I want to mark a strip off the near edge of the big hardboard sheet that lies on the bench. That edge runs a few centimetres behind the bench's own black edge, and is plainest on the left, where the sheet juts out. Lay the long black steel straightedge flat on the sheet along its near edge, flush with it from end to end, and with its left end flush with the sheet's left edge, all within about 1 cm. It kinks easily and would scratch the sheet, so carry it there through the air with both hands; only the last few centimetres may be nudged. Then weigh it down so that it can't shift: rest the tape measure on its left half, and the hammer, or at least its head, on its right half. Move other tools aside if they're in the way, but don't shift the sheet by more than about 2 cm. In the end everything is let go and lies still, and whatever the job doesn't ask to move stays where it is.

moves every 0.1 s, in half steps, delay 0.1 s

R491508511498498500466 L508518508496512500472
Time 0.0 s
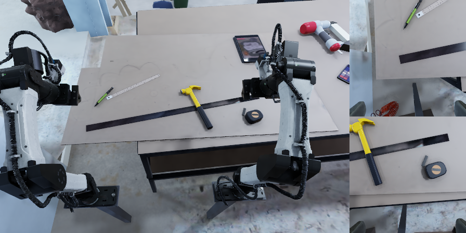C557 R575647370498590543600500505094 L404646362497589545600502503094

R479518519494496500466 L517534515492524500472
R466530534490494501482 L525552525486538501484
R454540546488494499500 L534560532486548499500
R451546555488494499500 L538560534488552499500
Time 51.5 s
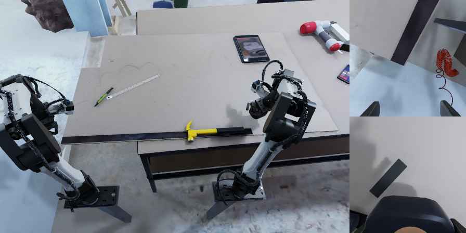C557 R602703389491597521592500540079 L377684354501600499550499413064

R500506502
R500506502
R500506502
R500506502
R500506502
R500506502
R500506500
R500506500
R476506495498498500490
R451504491498496500490
R425504486498494502490
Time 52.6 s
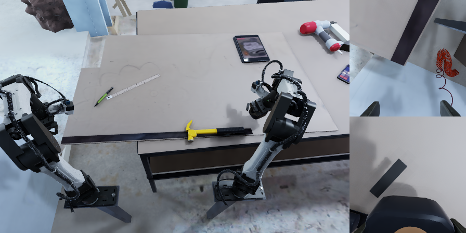C557 R601703389491597521592500540079 L377684354501600499550499413064

R409500479500492502490
R417488482504494500490
R419484486508496498490
R421486488508498498490
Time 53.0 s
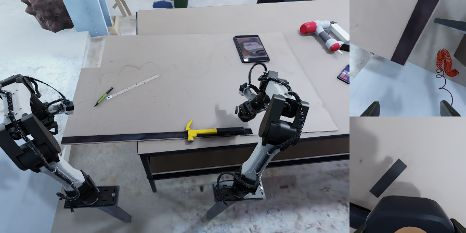C557 R587705386488598517589503545079 L377684354501600499550499413064

R415492486506498498490
R441494489
R441494489506500498490
R439494489506500498490
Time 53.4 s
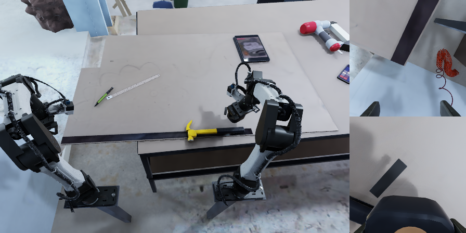C557 R574704384487598517587503549079 L377684354501600499550499413064

R425494486506500498490
R437492489506498500490
R439494489506500500490
R437494489506502500490
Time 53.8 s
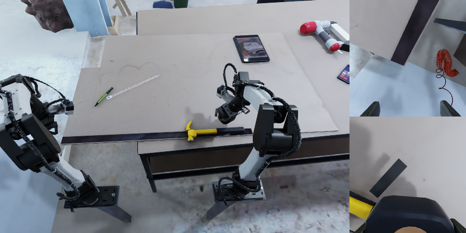C557 R562703382487598516585503552079 L377684354501600499550499413064

R425494486506500498490
R439494489506498500490
R441494489506500500490
R439494489506502500490
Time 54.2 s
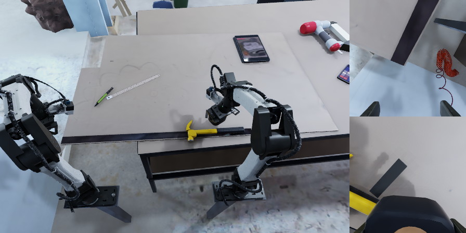C557 R551703380487598515584503555079 L377684354501600499550499413064

R425494486506500500490
R437494489506500502490
R442494493508500502490
R438494495508502502490
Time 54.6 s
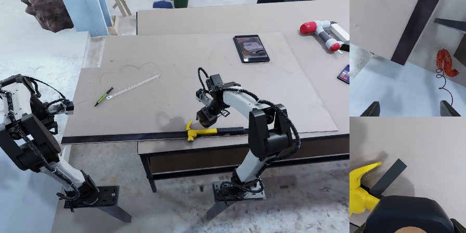C557 R539703377487598514582503557079 L377684354501600499550499413064

R424492494508500500490
R436492497508500502490
R436492503508500502490
R432494510508502502490
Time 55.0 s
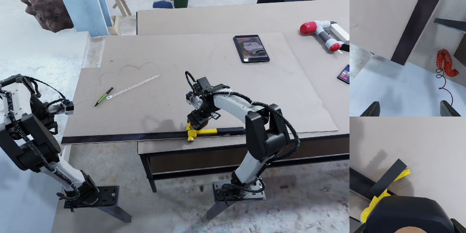C557 R529703374486598514580502560079 L377684354501600499550499413064

R418496508508500500490
R430498508
R432500506504500500490
R432500506504502500490
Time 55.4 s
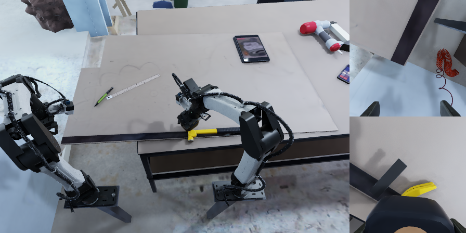C557 R518702372486598515578502562079 L377684354501600499550499413064

R420500504504500500490
R436502497
R438502495502498498490
R436502495
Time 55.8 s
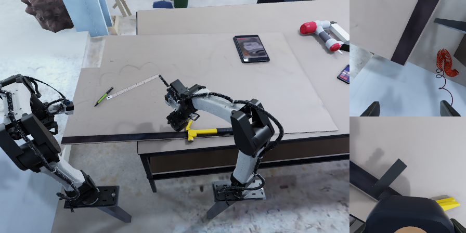C557 R506701372484597516577502564079 L377684354501600499550499413064

R422502496504498496490
R438504493
R442506493502498496490
R442506495
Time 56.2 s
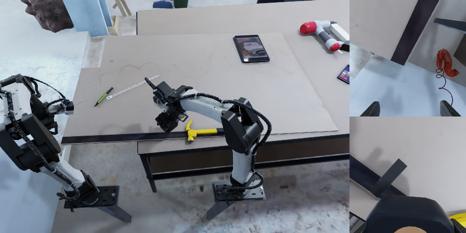C557 R494701370483597516575502567079 L377684354501600499550499413064

R426506494502498496490
R442506493
R441508489
R439508491500498494490
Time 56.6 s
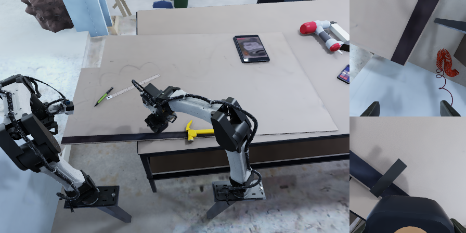C557 R482701368482597516573502569079 L377684354501600499550499413064

R423506492502498494490
R441508489502496494490
R445510487500498494490
R445510489500498492490
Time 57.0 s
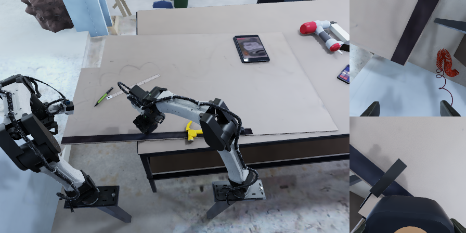C557 R470700366481597515571502571079 L377684354501600499550499413064

R427510492502498494490
R445514491502498494490
R447522485500496492490
R447526487500496492490
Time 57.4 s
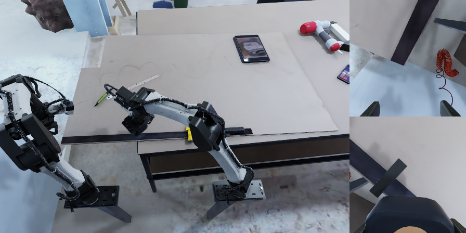C557 R459700365480597515569503572079 L377684354501600499550499413064

R431532490502496492490
R453530488502498492490
R471552485499498490490
R485574491499498490490
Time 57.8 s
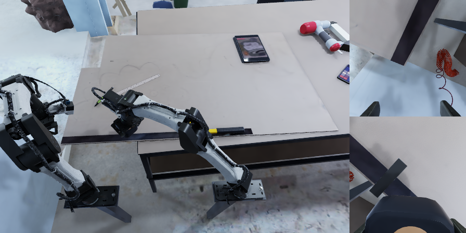C557 R448703363479597515567503574079 L377684354501600499550499413064

R492564500502500492490
R490560505
R490554507
R490552507
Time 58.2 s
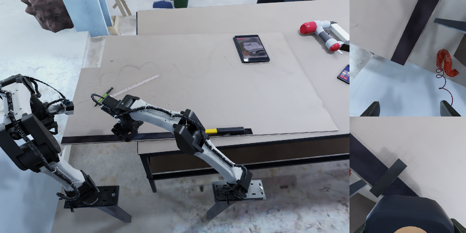C557 R447710362483598513566502575079 L377684354501600499550499413064

R494550504
R492536506
R492528506
R492520506506500500516
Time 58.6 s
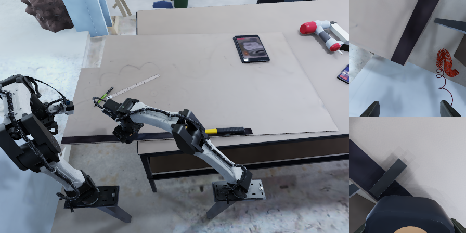C557 R447714362483598512566502575079 L377684354501600499550499413064

R494520504504500500515
R496522504504500498512
R498522502
R500522502
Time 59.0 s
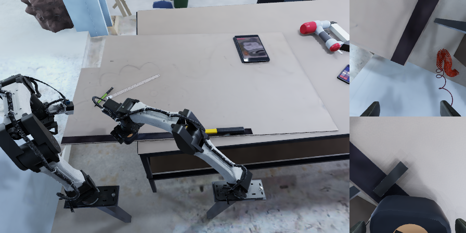C557 R446714363482597514566502575093 L377684354501600499550499413064

R502522500
R506510498
R506496500
R506452500
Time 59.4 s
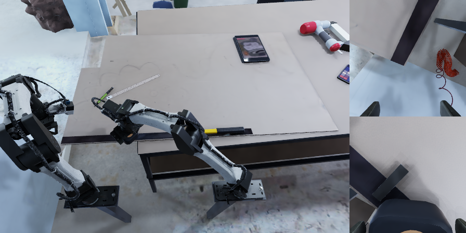C557 R446715363482597515566501575093 L377684354501600499550499413064

R504414498
R506374498502500506500
R516358493505500510500
R529404486
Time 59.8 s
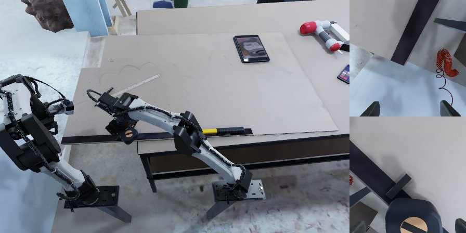C557 R442704365477596518566502575093 L377684354501600499550499413064

R527422487
R518426491502500506500
R512426495504500508500
R510428495504500508500
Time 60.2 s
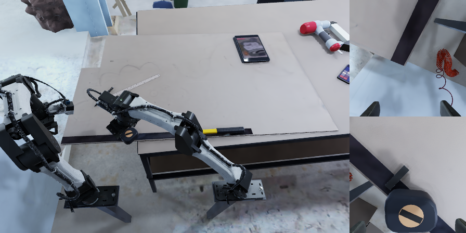C557 R445702363480597516566501575093 L377684354501600499550499413064

R510430495502500508500
R508438496502500508500
R504452498502500508500
R500474500
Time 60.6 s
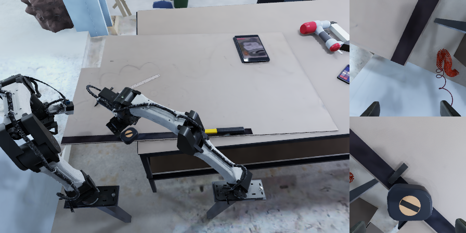C557 R446695363478596518566501575093 L377684354501600499550499413064

hold
R500514500
R500518500
R498516500
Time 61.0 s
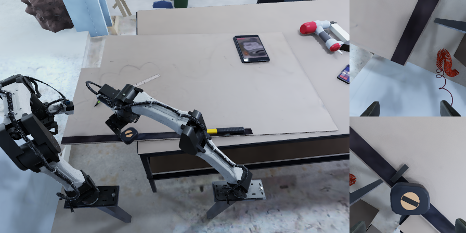C557 R446691363476595519566502575093 L377684354501600499550499413064

R498516500
R498516500
R498516500
R498516500
R498514500
R498514500
R498514500
R498514500
R498512500
R500508500
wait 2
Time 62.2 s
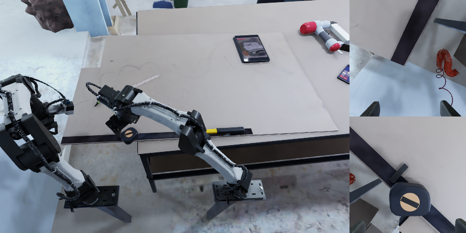C557 R446693363477596518566502575093 L377684354501600499550499413064

hold
hold
R498496502
R498494502
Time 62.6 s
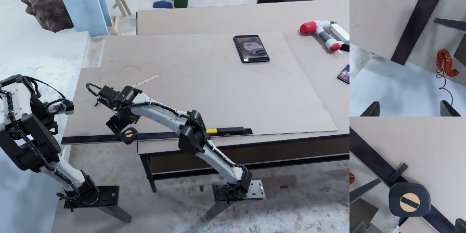C557 R446693363477596518566502575093 L377684354501600499550499413064

done
